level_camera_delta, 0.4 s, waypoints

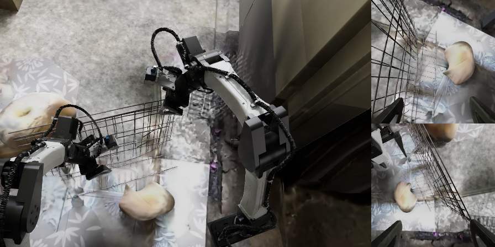R 64 827 415, -49 87 -6, 12 13 98, 89. L -116 993 263, 60 79 11, 35 -14 -92, 84. Camera 1273, 14 91 38, 99 -16 0

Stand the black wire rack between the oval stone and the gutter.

R440545510494465507499 L523613457514491492501
